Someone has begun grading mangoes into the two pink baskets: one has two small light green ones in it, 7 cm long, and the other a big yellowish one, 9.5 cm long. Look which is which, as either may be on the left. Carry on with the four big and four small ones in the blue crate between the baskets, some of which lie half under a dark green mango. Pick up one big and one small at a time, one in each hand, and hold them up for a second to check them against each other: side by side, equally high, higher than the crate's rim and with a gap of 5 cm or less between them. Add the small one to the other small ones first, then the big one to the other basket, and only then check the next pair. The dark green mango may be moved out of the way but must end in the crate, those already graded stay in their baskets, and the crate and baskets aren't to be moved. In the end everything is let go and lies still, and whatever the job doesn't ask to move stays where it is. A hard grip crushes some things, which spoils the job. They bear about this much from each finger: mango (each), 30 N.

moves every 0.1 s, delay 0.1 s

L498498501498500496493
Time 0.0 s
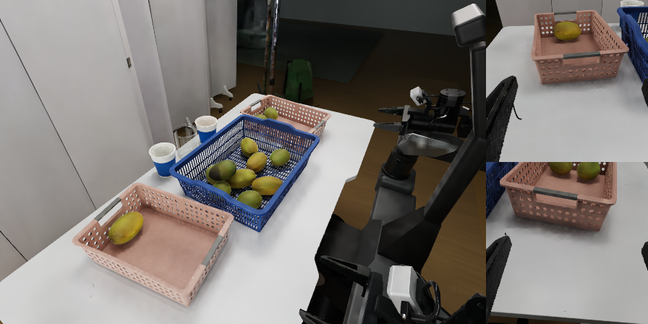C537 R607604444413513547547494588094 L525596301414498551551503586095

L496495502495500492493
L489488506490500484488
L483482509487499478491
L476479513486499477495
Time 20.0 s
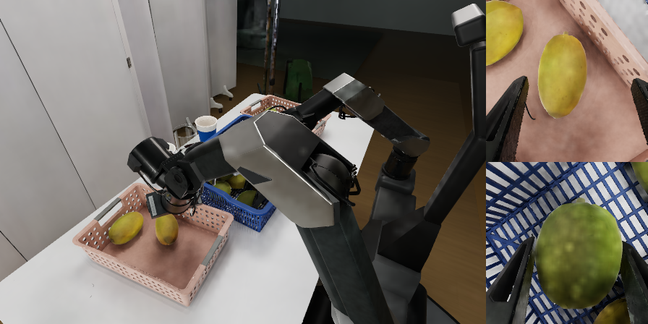C537 R502635376457584468461515591057 L458613357467581549588509546079

R504466511500502502493 L535469546508508499500
R504449519499503506490 L537481551508507500500
R507441539500507509490 L539492554507506500500
R512446554501511510490 L539499554506506501500
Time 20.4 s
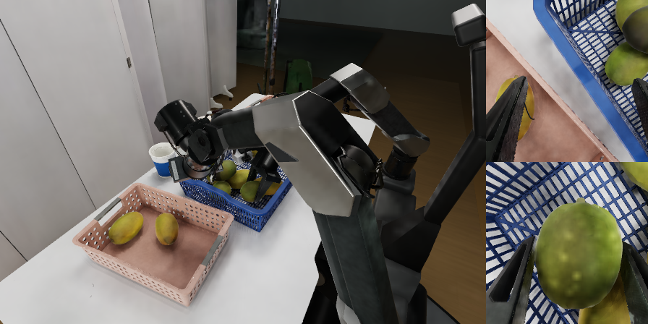C537 R504626381455584470463514592057 L471602374472575560592502540079

R517459564502513508490 L538504554505506502500
R519467566502514507490 L538510553505506501500
R518472568502514507490 L539513554505506501500
R518473569502514508490 L538514553504505502500
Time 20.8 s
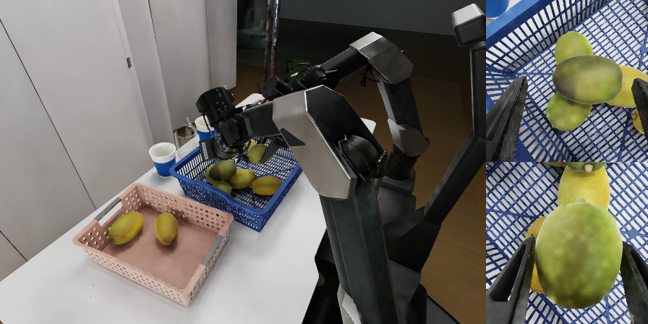C537 R510612404444580481478508597057 L484603395475569568594500534079

R519474569502514508490 L538515553504505502500
R519474569502515508490 L537514554505505502500
R518476567503514508490 L535513551505505502500
R517476565503514508490 L532513547504504502500
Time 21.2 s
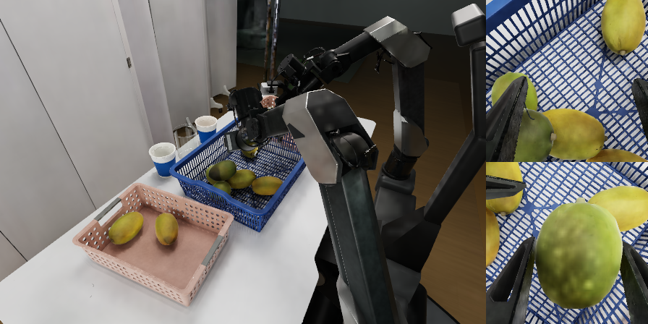C537 R517605430435576494496504600057 L498610414477565572596501529079

R515481552502511506490 L525510536503503501500
R511484541502508505490 L519507527503503501500
R506488525501505504490 L511502517
R504491515501503503490 L507500512
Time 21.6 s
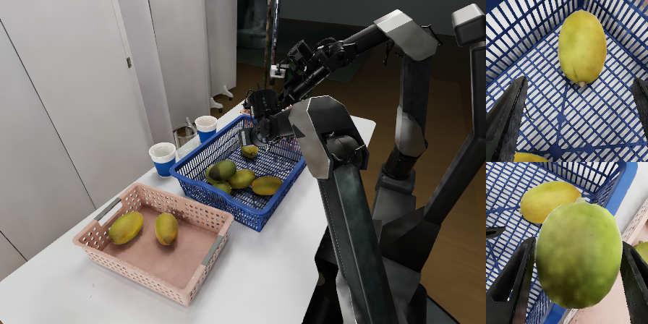C537 R522600449431572506510502599057 L506615427479563575597501526079

R502492507 L504498507
R500493504 L503498504
R499494502
R499494502
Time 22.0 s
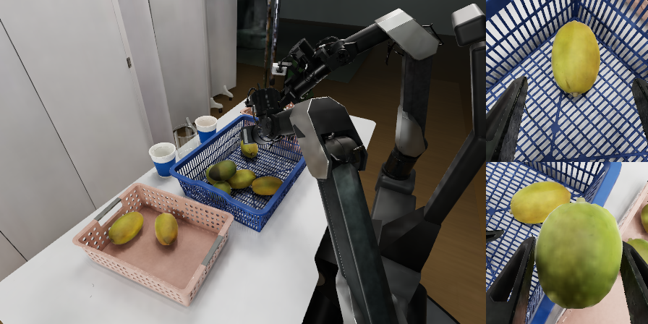C537 R523599451430572507511501599057 L507614429479561576597501525079

R499494501
R499494501
R499494501
R499495501
R500498500
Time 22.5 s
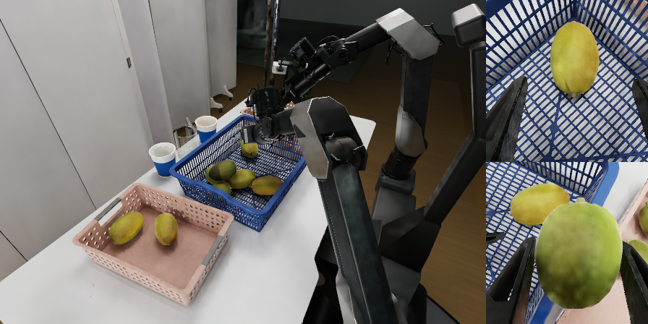C537 R523598451430571507511501599057 L507614429479561576597501525079

hold
hold
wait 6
L498505504
L497510508
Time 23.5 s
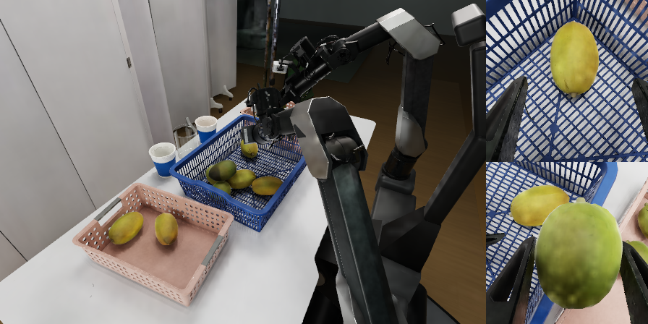C537 R523598451429570508511501599057 L507614429479561576597501525079

L495523517500499500500
L493532523
L493536523
L494535521500499499500
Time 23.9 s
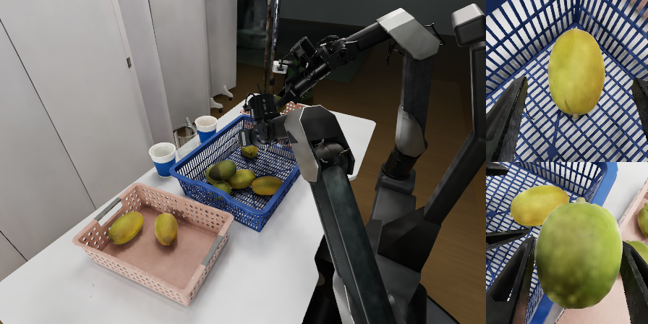C537 R523598451429570507511501599057 L505622436478561576596501526079

L495525516
L497519512
L498513508500500500493
L498508506500500500493
